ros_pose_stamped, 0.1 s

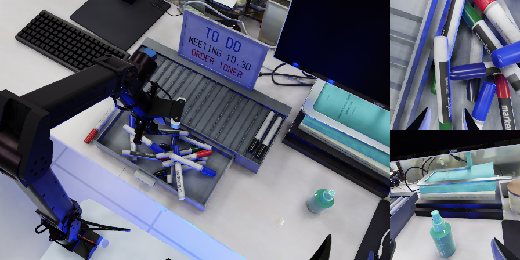R 241 -256 164, 98 19 -8, 18 -97 -17, 88. L 326 242 69, 10 -37 -92, -96 -27 1, 28. Camera 25 -26 867, 38 21 -90, 48 -88 0
right_pose: {position: {x: 0.2407, y: -0.2556, z: 0.1645}, orientation: {x: -0.733, y: -0.008, z: -0.668, w: 0.125}}
right_gripper: {position: 0.0876}
left_pose: {position: {x: 0.3255, y: 0.2423, z: 0.0688}, orientation: {x: 0.783, y: -0.591, z: 0.152, w: 0.121}}
left_gripper: {position: 0.0285}

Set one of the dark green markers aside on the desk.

right_pose: {position: {x: 0.2407, y: -0.2556, z: 0.1645}, orientation: {x: -0.733, y: -0.008, z: -0.669, w: 0.125}}
left_pose: {position: {x: 0.3316, y: 0.2372, z: 0.0512}, orientation: {x: 0.787, y: -0.586, z: 0.153, w: 0.116}}
left_gripper: {position: 0.0289}
